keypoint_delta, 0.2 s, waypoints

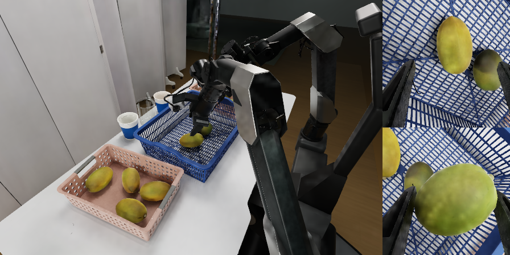R 70 399 707, -70 71 3, -12 -16 98, 68. L 1 430 565, -35 91 23, -7 -27 96, 79. Camera 561, 0 62 79, 100 0 0

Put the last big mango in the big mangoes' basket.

R525487513497500518499496494 L505506508497498504499502496
